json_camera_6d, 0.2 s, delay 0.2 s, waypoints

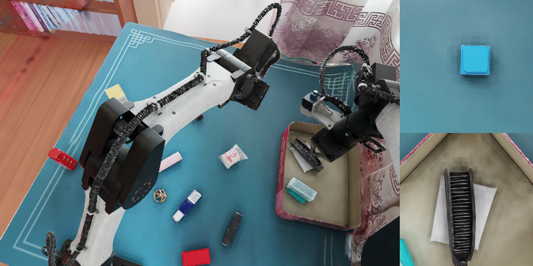R 301 30 653, -9 33 94, 81 -53 26, 58. L 122 -109 709, 28 -2 96, 85 47 -23, 63. Camera 699, 0 -42 -91
{"right": {"position": [0.301, 0.030, 0.653], "rotation": [-0.579, -0.785, 0.221, 0.811, -0.525, 0.257], "gripper": 0.058}, "left": {"position": [0.122, -0.109, 0.709], "rotation": [0.452, -0.880, -0.144, 0.849, 0.474, -0.235], "gripper": 0.063}}

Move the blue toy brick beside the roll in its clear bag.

{"right": {"position": [0.294, 0.030, 0.652], "rotation": [-0.583, -0.786, 0.208, 0.804, -0.521, 0.286], "gripper": 0.057}, "left": {"position": [0.132, -0.115, 0.716], "rotation": [0.429, -0.889, -0.162, 0.863, 0.456, -0.219], "gripper": 0.063}}
